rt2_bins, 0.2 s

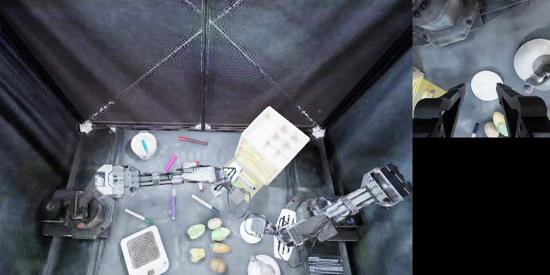R -82 -284 193, 11 -10 -99, -95 26 -13, 41. L 133 -137 109, 15 -51 -84, 61 -62 49, 13. Camera -171 4 1134, 44 -2 -90, 2 -100 3

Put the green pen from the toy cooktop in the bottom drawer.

0 128 128 128 128 128 128 83 141 112 117 126 126 128 255
